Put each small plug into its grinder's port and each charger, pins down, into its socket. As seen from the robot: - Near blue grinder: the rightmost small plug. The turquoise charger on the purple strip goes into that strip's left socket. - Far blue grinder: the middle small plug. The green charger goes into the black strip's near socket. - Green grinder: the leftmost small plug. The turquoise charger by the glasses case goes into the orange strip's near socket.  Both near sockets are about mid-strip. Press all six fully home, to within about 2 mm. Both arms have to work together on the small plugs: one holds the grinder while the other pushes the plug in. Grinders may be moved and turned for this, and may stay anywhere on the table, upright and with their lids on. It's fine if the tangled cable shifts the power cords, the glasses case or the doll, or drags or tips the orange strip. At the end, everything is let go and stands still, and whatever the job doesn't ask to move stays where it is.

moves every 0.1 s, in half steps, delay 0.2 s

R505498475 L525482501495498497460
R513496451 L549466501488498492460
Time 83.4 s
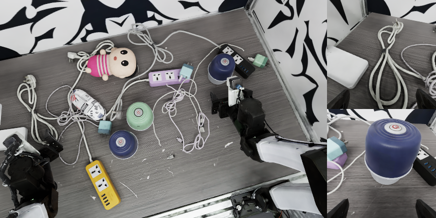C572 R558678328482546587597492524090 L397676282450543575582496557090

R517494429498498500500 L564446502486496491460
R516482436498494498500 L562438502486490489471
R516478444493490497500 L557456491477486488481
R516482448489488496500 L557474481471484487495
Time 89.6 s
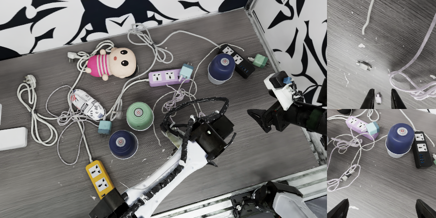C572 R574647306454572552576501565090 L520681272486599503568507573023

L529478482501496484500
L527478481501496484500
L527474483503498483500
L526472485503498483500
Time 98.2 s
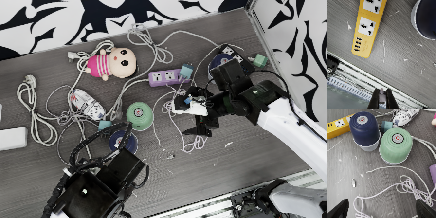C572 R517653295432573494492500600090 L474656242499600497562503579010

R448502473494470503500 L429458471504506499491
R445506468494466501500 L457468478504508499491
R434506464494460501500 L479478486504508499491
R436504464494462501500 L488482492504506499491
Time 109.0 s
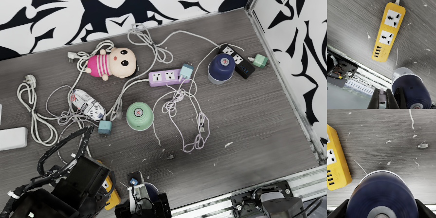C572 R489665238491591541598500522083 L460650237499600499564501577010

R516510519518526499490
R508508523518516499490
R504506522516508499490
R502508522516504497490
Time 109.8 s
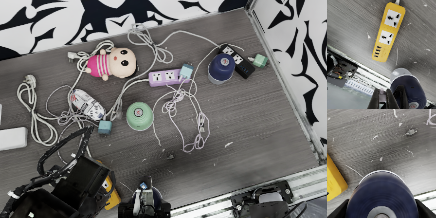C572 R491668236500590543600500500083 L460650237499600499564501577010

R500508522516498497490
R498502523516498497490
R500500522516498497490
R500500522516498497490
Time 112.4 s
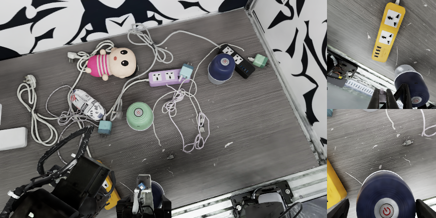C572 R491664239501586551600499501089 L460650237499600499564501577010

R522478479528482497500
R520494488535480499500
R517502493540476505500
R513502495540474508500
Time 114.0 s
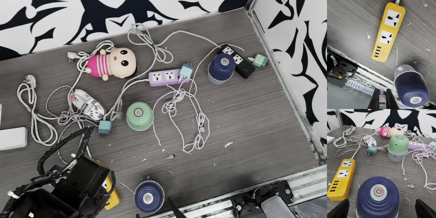C572 R496660233456528585588493548089 L460650237499600499564501577010

R479510508501496518500
R481508506501498518500
R487514509503498516500
R490516510503500514500
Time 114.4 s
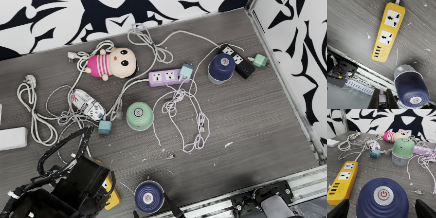C572 R494663235452522585586493550089 L460650237499600499564501577010

R491518508502500512500
R491518506502500510500
R491524508502500510500
R496526509501500506500
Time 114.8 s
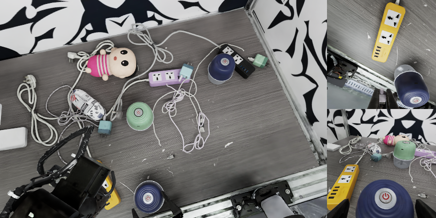C572 R492665236450515585586496551089 L460650237499600499564501577010

R497522507
R496516503
R498514502
R500516502
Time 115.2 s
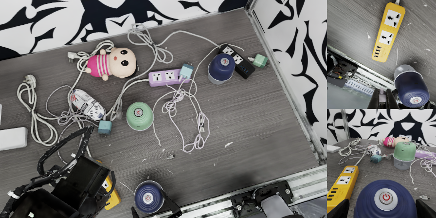C572 R492666237450513586586496550089 L460650237499600499564501577010

R501516504
R500514502
R500512500
R498508498
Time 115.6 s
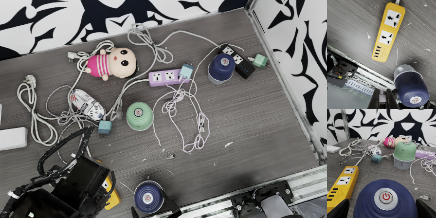C572 R492667238450512586586496550089 L460650237499600499564501577010

R498506498
hold
hold
hold
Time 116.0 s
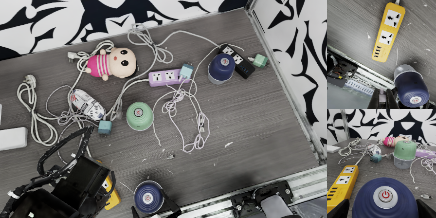C572 R492667238450512586586497550089 L460650237499600499564501577010

R500502500498498500460 L523508516498502500491
R500502500498498500460 L549514531
R498502498498498500460 L568518544498502500491
R498502498496498499460 L559514542
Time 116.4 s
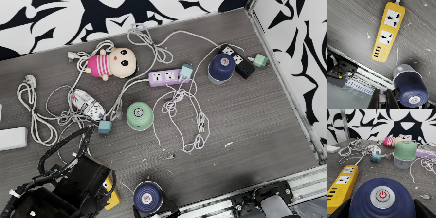C572 R492667238450512586586497550081 L461650237499600499564501577010

R500502498496498499460 L552510537502496498491
L545506532
L545508530
L538508525
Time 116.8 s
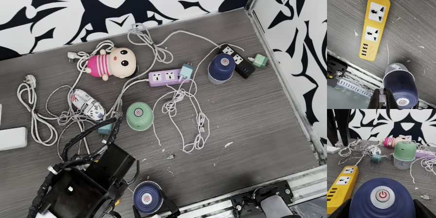C572 R492667238450511586586497550081 L469653243497600496566505575010

L532506518
L527504515500498498491
L525504513
L523506514
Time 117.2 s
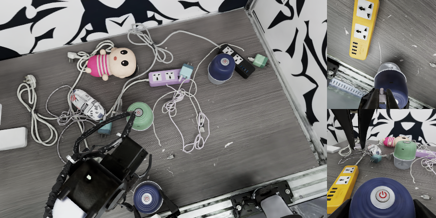C572 R492667238450512586586497551081 L475654247497600496566505575010

L523506512
L523504512
L520502508
L515502505
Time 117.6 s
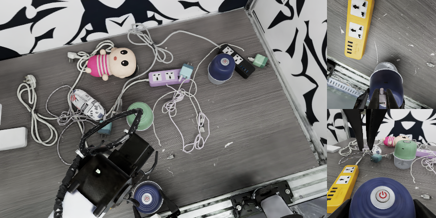C572 R492667238450513586586497551081 L478655249496600496566505575010

L511502502
L509502502
L509502502
L509502502
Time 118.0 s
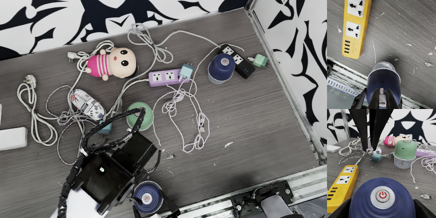C572 R492667238450513586586497551081 L479655249496600496566505575010

L509500502
L506500501
hold
hold
hold
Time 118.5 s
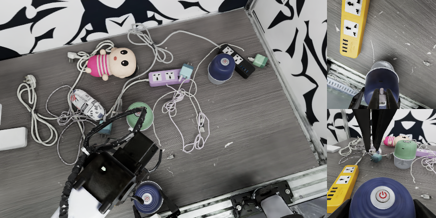C572 R492667238450513586586497551081 L480655250497600496565505576010

hold
L498524498
L497542496500498502491
L497544493
L498542492
L501538496502496500491
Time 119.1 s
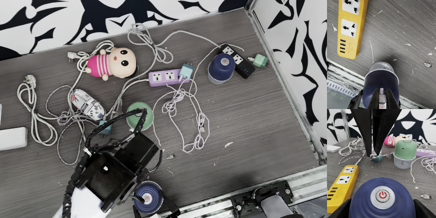C572 R492667238450513586586497551081 L480658249497600496565505576010

L499540494
L497528496
L501522496
L505518493
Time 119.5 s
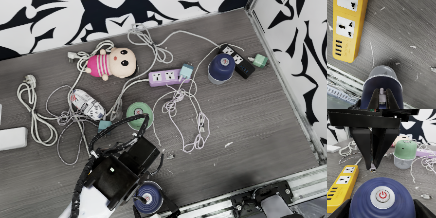C572 R492667238450513586586497551081 L480664248497600495564505577010

L504520487
L500518488
L502514487
L503510485
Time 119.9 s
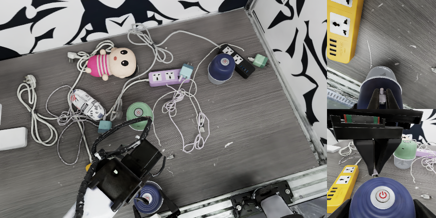C572 R492667238450513586586497551081 L481666248498600497564504577010

L505510483
L501508485
L499508486
L499508486
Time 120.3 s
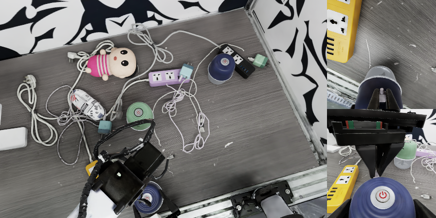C572 R492667238450513586586497551081 L482667248497600498563503577010

L499508486
L499508486
L499508486
L499506486
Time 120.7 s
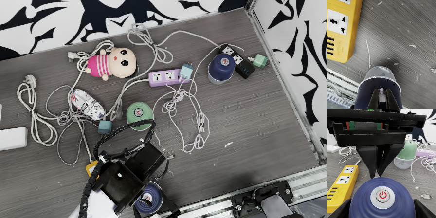C572 R492667238450513586586497551081 L482667248497600498563503578010

L500502488
L500500488
L500498488
L500498488
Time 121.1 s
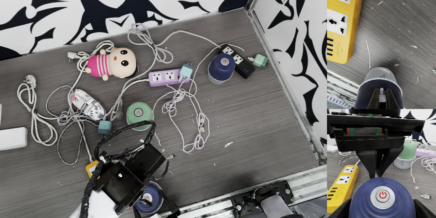C572 R492667238450513586586497551081 L482668248496600499563503578010

L500498488
L500498488
L498498490
L498498490
L498498490
L498498492
L498500492
L501502494
L504502497
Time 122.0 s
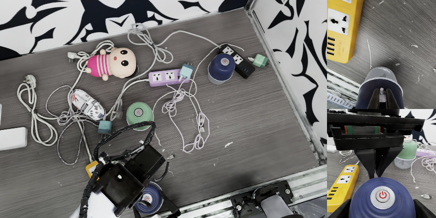C572 R492667238450513585586497551081 L482668247496600498563504577010

L506500501
L506502501
L506502501
L506500501
L505500503
L505500503
L504502501
L504500501
L506500499
L507500497499500494491
L515500491497502493491
L520498486494504489491
L523498483495504487491
L527498481497504484491
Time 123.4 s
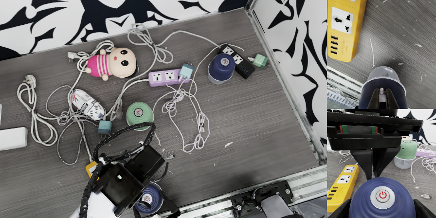C572 R492667238450513585586497551081 L482668246496600497563505577010

L521498484499504486491
L522498486501504485491
L522498486498504488491
L522498488494504491491
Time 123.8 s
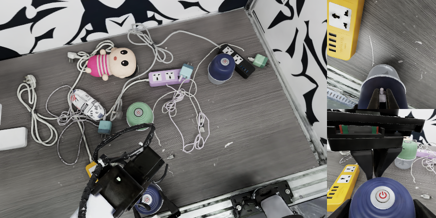C572 R492667237449513585586496551081 L482668245498600497564504577010

R499500504 L520498488491504494491
R499500504 L520498488489504496491
R499500504 L520498488485502499491
R499500504 L520498488484502499491
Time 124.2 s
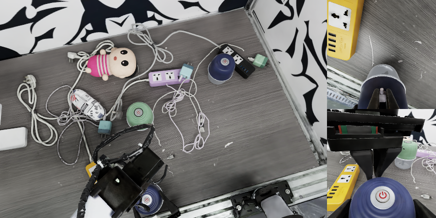C572 R492667237449513585586496552081 L482668245499600497564503577010

R499500504 L520498488489502496491
L520498488494502491491
L532496475493506483491
L543496467490508480491
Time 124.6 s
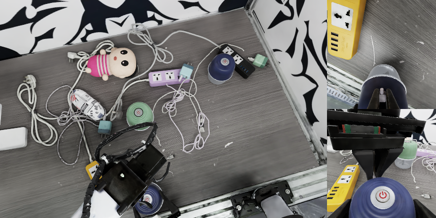C572 R492667237449512585586498551081 L483668245496600494563507577010

L544496465490508478491
L545496467490508480491
R499500504 L545496469490506480491
R499500506 L536496477493506483491
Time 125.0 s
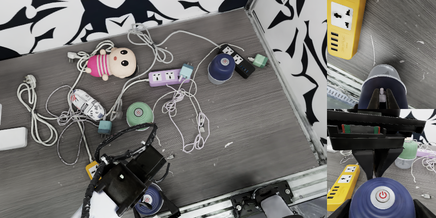C572 R492667237449512585586497552081 L483668245496600494564507577010

R499500506 L529496482493504485491
R499500506 L524498487495504487491
R499500506 L520498490496502489491
R499500506 L515498495498500490491
R499500506 L512498498500500492491
R499500506 L506498501501500494491
R499500506 L505498503
R499500506 L505498503
R499500506 L505498503
R499500506 L505498503
R499500506 L505498503
R499500506 L505498503
R499500506 L505498503
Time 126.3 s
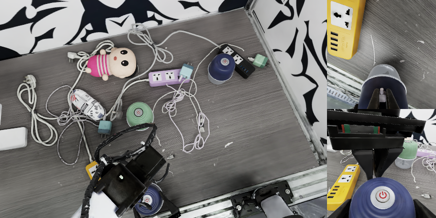C572 R492667237449512585586497552081 L483668245497600494564507577010

R499500506 L505498503
R499500506 L505498503
R499500506 L505498503
R499500506 L505498503
R499500506 L505498503
R499500506 L505498503
R499500506 L505498503
R499500506 L502498502502500500519
R499500506 L498500502500500500519
R499500506 L490490510502500500515
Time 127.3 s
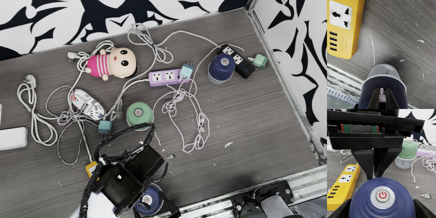C572 R492667237449513585586497552081 L483668244498600494564506577011

R499500506 L478484521506500501500
R499500504 L474460523508500500500
R499500504 L470436524513500502500
L470444524514500508500
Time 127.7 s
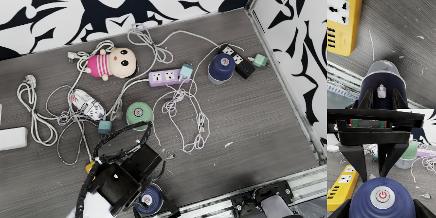C572 R492667237449513585586497551081 L483667244504600492564504577027

L464466523513498516500
L456490523513496524500
R502502498 L454500527513496526500
L455500531516496528500
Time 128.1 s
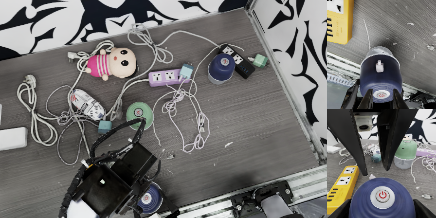C572 R491667238450513586586498550080 L486659243513599491566498575027

L455500533516494528500
L458500535515494526500
L460502534515496524500
L463506530512496522500
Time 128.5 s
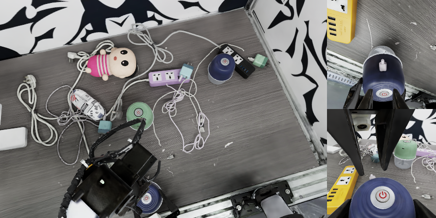C572 R491667238450513586586498550080 L485659243512599491566499575027

L470508522512498520500
L477506517511498516500
L484502513508500511500
L489502508505500507500
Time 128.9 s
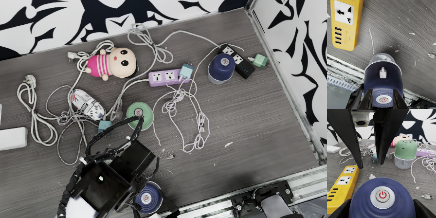C572 R491667238450513586586498551080 L482659245506600494565501576027

L495502505
hold
hold
hold
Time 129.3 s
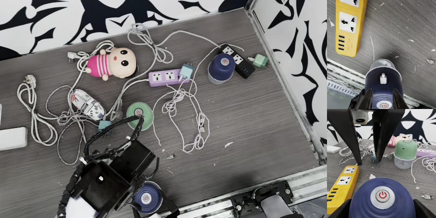C572 R491667238450513586586498551080 L480659247502600497565501576027

hold
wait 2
R504496497502500500514 L473492499
R504492497502500500510 L445484500
R504488497500500500509 L429480500
